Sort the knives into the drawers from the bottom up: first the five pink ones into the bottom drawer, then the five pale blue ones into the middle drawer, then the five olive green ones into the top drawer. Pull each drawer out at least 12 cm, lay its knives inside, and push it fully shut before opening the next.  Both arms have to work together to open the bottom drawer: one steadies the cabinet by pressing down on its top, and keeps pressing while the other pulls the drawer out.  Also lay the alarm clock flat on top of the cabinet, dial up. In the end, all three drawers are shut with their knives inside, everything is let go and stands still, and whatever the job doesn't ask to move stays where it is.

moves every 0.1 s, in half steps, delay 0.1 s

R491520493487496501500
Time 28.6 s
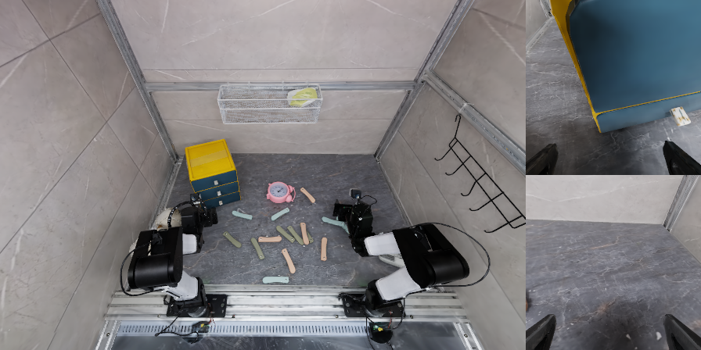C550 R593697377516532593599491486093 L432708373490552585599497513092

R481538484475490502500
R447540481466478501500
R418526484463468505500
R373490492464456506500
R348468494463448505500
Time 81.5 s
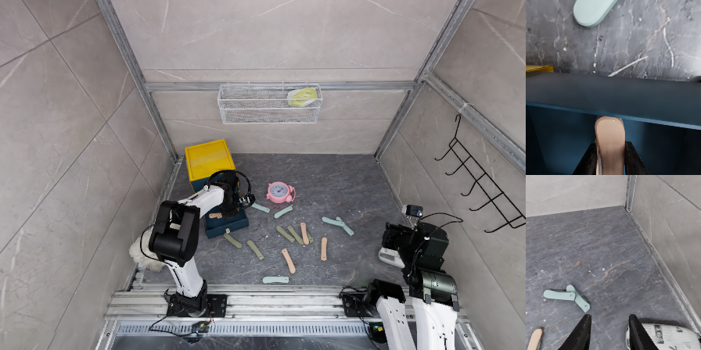C550 R609664331523550583597500474033 L463711370501597525535523409022

hold
hold
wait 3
L500500500500500500514
L502500499500500500513
L497476482490498502509
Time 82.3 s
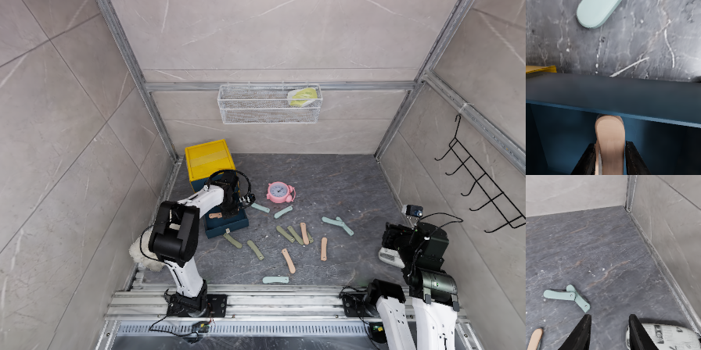C550 R609664331523550583597500474033 L463710370501597525535523409029

L491454463482496503500
L489420453479470502500
L487404443476444499500
L522396448482420492500
L556396453486406488500
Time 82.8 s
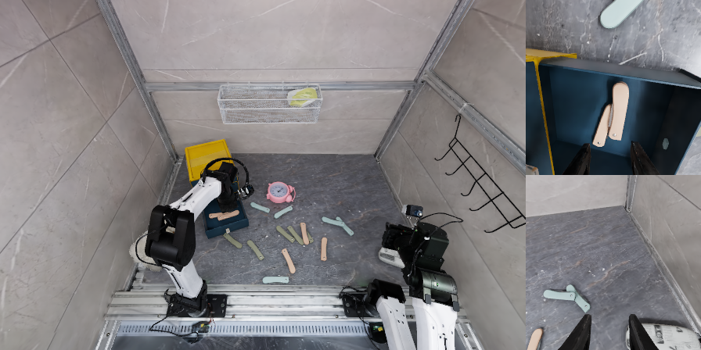C550 R609664331523550583597500474033 L463695369499597522547520414033

L594428444494400485500
L611460434497398482500
L606516415494396485500
L598542407496394486500
L601562398499396487500
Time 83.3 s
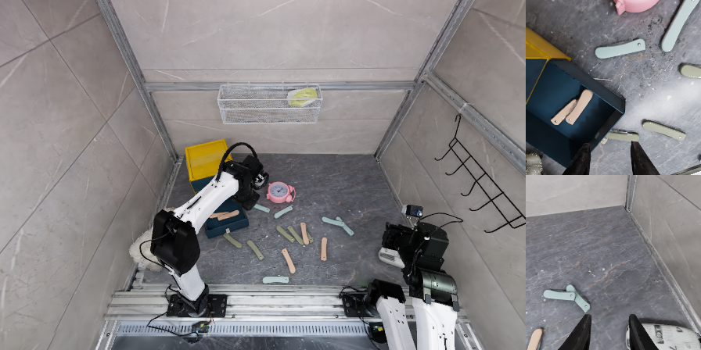C550 R609664331523550583597500474033 L488682358499597523588512453033

L604574390502398488500
L609574386504402488505
L610572385507402486505
L598582386505404491505
L586592389505406496500
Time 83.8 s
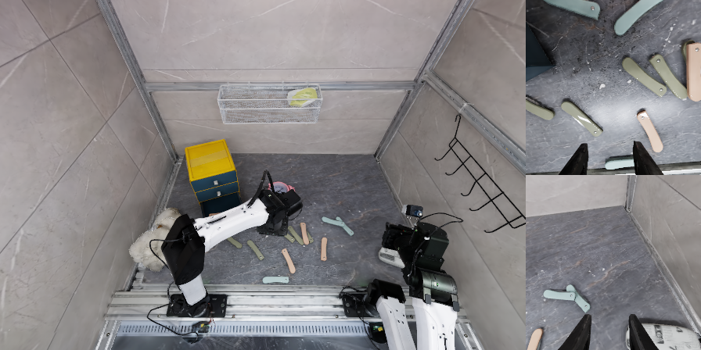C550 R609664331523550583597500474033 L511690336499597523600503494038

L565590402503422503500
L552580416505438507500
L535560444507454506500
L526544463509468507500
L507530484508478508500
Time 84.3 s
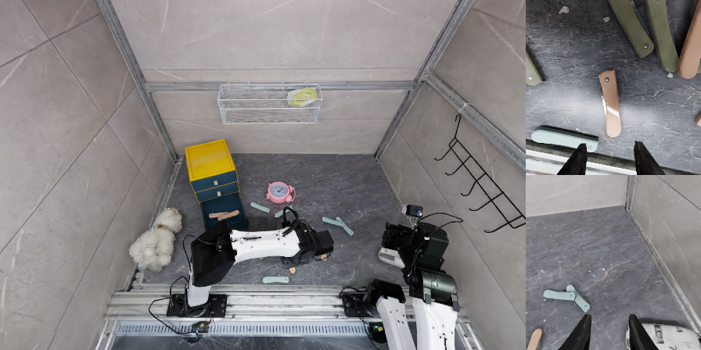C550 R609664331523550583597500474033 L527703316494597522596500529040

L496524495506484510500
L487522501505490511500
L485524500505494513500
L482526499504496514500
L482526499504496514500
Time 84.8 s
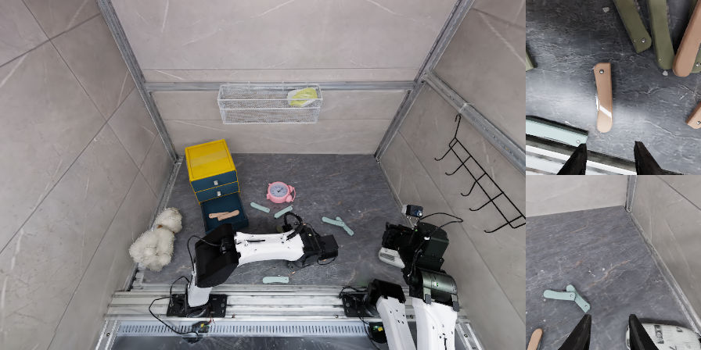C550 R609664331523550583597500474033 L528703315494597523594498535040

L482524499501498513500
L484516498502500510500
L486508497500500506500
L488504496
L490506496
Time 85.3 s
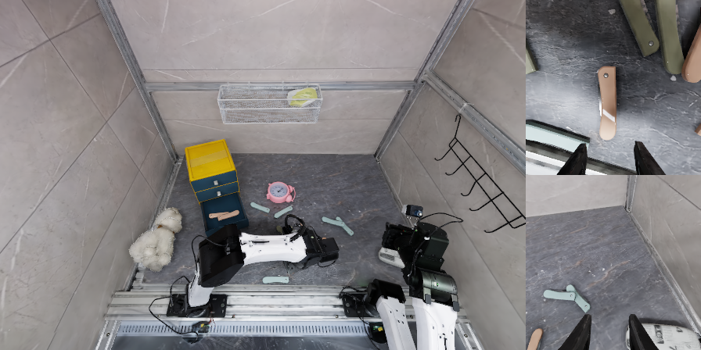C550 R609664331523550583597500474033 L527705315490596525593501536040

L492504497
hold
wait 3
L513508505502502495500
L526520511502502490500
L521542513502502490500
